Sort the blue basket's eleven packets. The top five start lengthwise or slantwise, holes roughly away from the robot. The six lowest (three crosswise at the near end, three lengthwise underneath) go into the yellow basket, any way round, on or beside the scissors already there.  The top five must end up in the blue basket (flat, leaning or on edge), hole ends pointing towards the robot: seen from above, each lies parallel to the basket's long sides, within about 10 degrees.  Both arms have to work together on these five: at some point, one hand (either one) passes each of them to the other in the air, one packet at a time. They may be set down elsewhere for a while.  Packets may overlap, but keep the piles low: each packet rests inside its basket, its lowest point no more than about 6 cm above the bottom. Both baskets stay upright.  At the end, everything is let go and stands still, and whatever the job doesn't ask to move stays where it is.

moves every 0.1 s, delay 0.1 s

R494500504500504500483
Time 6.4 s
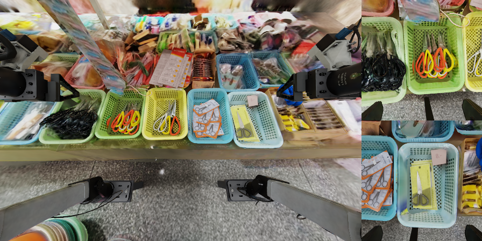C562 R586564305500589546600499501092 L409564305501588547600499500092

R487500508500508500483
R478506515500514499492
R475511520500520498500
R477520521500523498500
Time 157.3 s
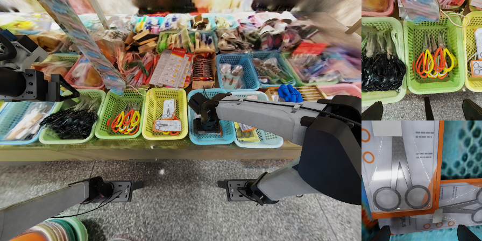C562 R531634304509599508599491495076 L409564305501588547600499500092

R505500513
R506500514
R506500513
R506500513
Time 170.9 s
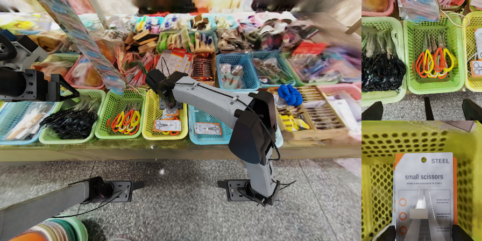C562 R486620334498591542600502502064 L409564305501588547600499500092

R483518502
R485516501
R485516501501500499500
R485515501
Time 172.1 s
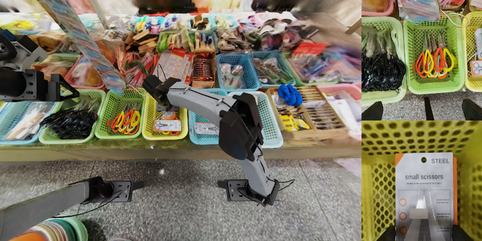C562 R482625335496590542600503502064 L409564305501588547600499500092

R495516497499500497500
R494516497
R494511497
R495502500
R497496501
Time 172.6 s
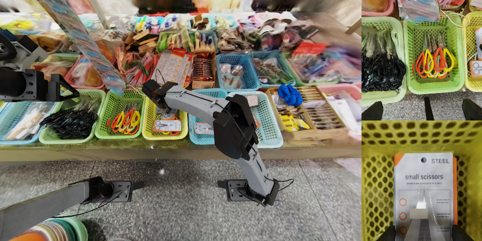C562 R481629334499591541600500503064 L409564305501588547600499500092

hold
hold
hold
hold
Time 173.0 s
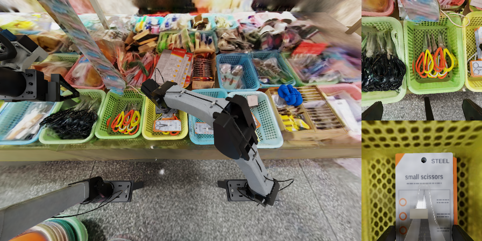C562 R481628334499591542600500502064 L409564305501588547600499500092

hold
R500500500500500500514
R500501500500500500512
R500500500500500500507
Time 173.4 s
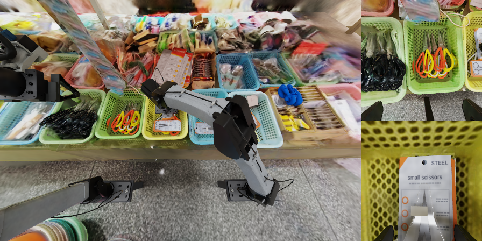C562 R481628334499591542600500502075 L409564305501588547600499500092

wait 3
R500496500501500501500
R500490500
R500482500503500502500
R500473501504500504500
R505466498504495504500
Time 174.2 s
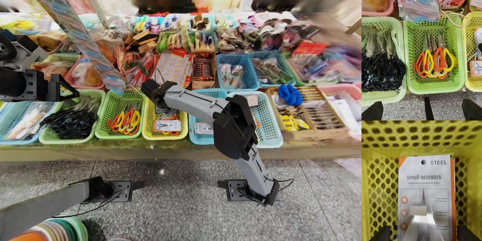C562 R481628334499591542600500502075 L409564305501588547600499500092

R511460495503489504500
R519453491503482503500
R523451489502476503500
R528454489501473502500
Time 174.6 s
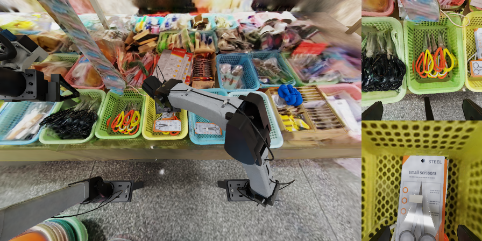C562 R484619331493590544599501515075 L409564305501588547600499500092

R530458489500472502500
R531465486500471501500
R531470483500470502500
R534478480500469502500
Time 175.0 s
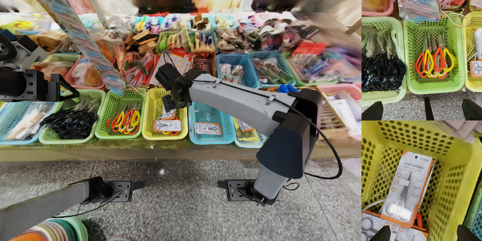C562 R495609328483590540592500539075 L409564305501588547600499500092

R537483478500469502500
R526488482500476502500
R525490481501476503500
R528493479501475504500
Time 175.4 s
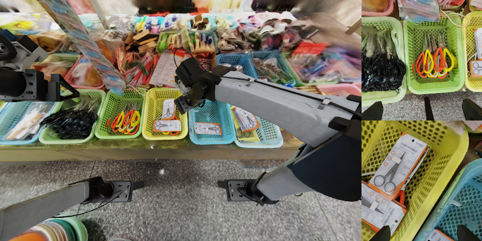C562 R506607324476591535581499558075 L409564305501588547600499500092

R526493481500479503500
R526490482501478504500
R529492478501475504500
R525494479500479504500
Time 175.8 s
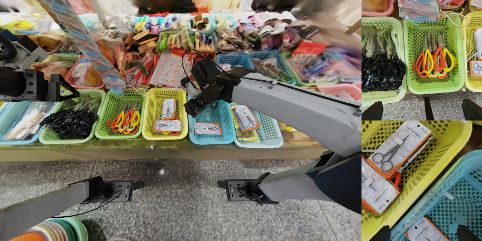C562 R516607320470591529569499572075 L409564305501588547600499500092

R527495478501477504500
R528498475501474504500
R523499478500479504500
R519506480502476504500
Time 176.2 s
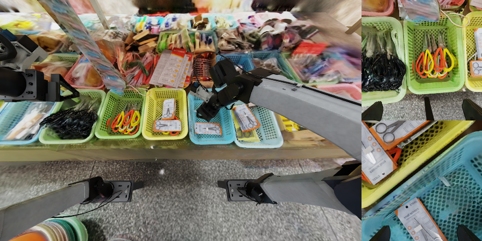C562 R527607316467592523556500583075 L409564305501588547600499500092

R519516479502474505500
R522526478501472505500
R518527481502473505500
R510521485503476506500
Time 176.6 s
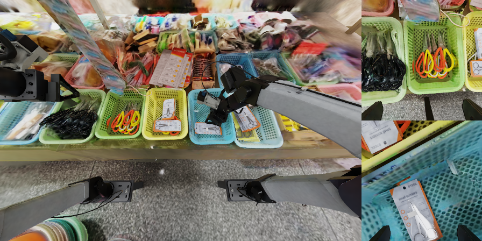C562 R535615312463592514537501593075 L409564305501588547600499500092

R507521485502478506500
R506521487501482505500
R505521487500484505500
R504517488499487505500
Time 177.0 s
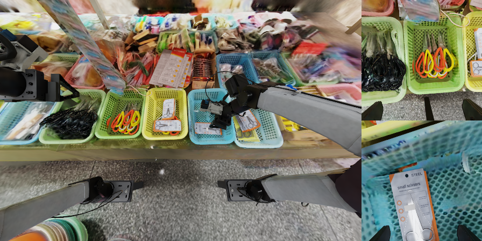C562 R538621310461592509520499598075 L409564305501588547600499500092

R502513489499490505500
R501511489499492506500
R501510489499493506500
R502511489499493505500
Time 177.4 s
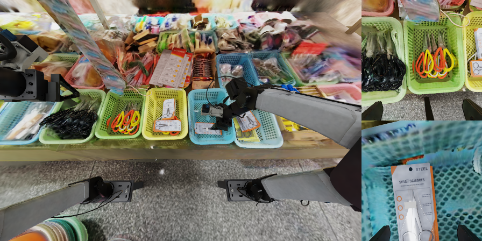C562 R539624309460592506512499599075 L409564305501588547600499500092

R502511490499493505500
R502511490499494505500
R501509490499495505500
R500506490498496505500
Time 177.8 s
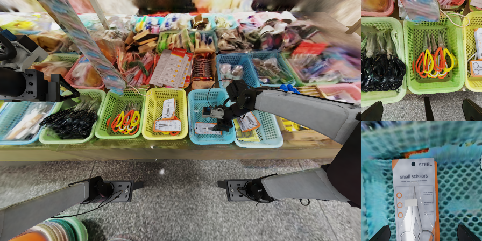C562 R541627309460592504507498600075 L409564305501588547600499500092

R499504491498497506500
R498503491498498506500
R498502491498499506500
R498502491498499505500
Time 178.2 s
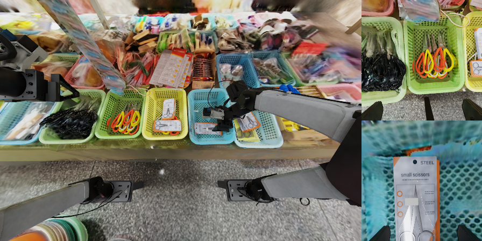C562 R541627308459591503506499600075 L409564305501588547600499500092

R498501494499499504500
R498499497500499503500
R499498499
R499498500
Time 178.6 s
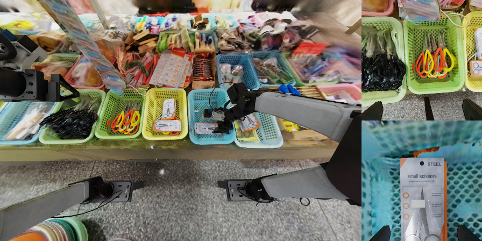C562 R540628306456590501505501600075 L409564305501588547600499500092

hold
hold
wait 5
R498505500
R495510500
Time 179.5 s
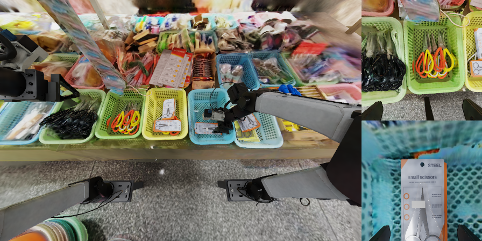C562 R540628307455590502505500600075 L409564305501588547600499500092

R495513498
R496514497
R497515496497500499500
R498516495496500499500
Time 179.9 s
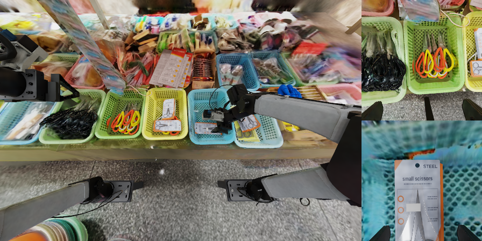C562 R540630308455589506505496600075 L409564305501588547600499500092

R498517495496500499500
R500518495495500498500
R501518495495500498500
R501515495496500499500
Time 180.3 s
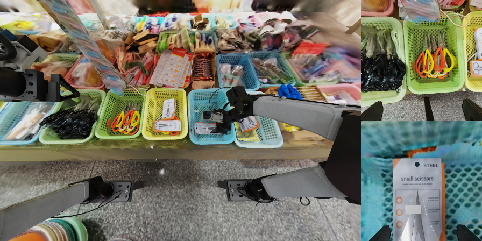C562 R540632308455589505505497600075 L409564305501588547600499500092

R501513495496500499500
R501511496496500499500
R500509497496500499500
R500509497496500499500
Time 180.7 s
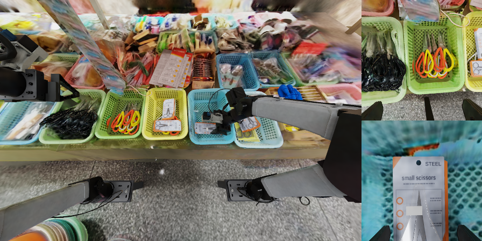C562 R540633307455589505505497600075 L409564305501588547600499500092

R500509497496500499500
R500507498
R500503499
hold
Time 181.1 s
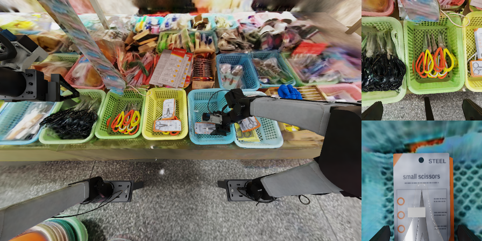C562 R540635307455590502505500600075 L409564305501588547600499500092

hold
hold
R500500501500500499494
R500500501500500499494
R500499501500500500488
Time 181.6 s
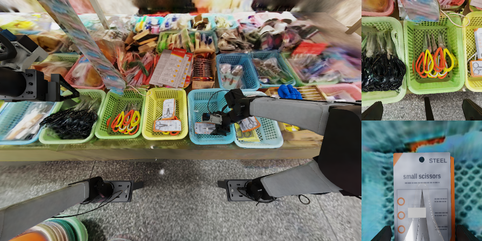C562 R540636306456590502505501600070 L409564305501588547600499500092

R500499501501500500488
R499499502501500500488
R499499502501500500488
R500499502501500500494
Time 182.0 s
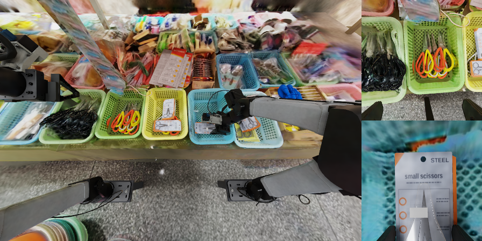C562 R540636306456590502505501600064 L409564305501588547600499500092

R500499502501500500494
R499492502503500501494
R499486502505500502504
R499474502509500504500
R499462502513500506500
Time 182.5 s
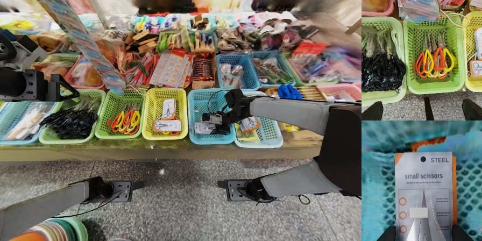C562 R540634307455589504505498600064 L409564305501588547600499500092

R499458500514500507500
R499462496513499507500
R499477493507499506500
R500490492503499504500
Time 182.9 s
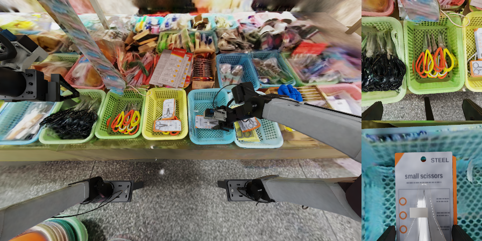C562 R539621309451585518505482598064 L409564305501588547600499500092

R501498492500499503500
R502500492
R502499494
R502499494
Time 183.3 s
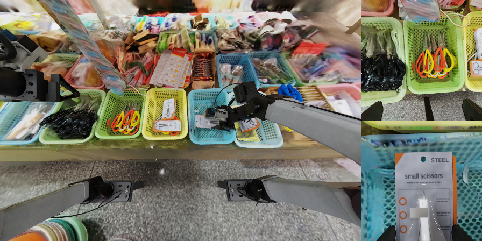C562 R539621308450585518506483598064 L409564305501588547600499500092

R501498495
R500498497
R500499498
R500500499
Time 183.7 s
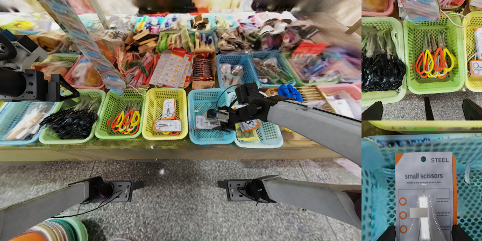C562 R539620307448584518505482598064 L409564305501588547600499500092

hold
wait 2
R495491500499500499500
R490482500498500499500
R479469505498500498500
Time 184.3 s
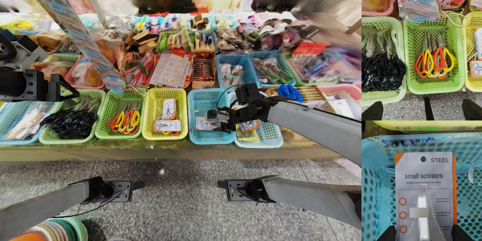C562 R539620304449585513505487599064 L409564305501588547600499500092

R468458513500500498500
R459465514501500497500
R457479513499502497500
R457493510496503496500
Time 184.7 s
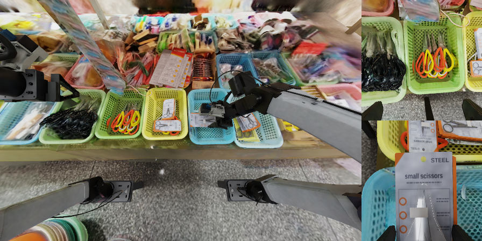C562 R527608306448585512500486599064 L409564305501588547600499500092

R458500509495504495500
R456501509496504495500
R455500509497504495500
R470501509498504496500
